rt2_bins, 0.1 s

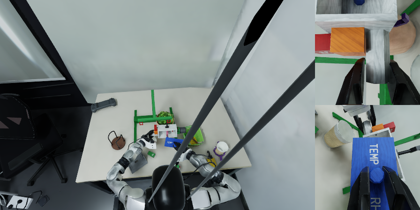R 288 -76 193, 72 63 -29, 49 -18 85, 16. L 401 52 145, 75 -62 -22, -30 -3 -95, 24. Camera -59 41 1023, 62 -3 -78, -6 -100 -1

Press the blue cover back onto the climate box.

0 132 133 127 125 124 129 255 129 128 127 130 130 124 255
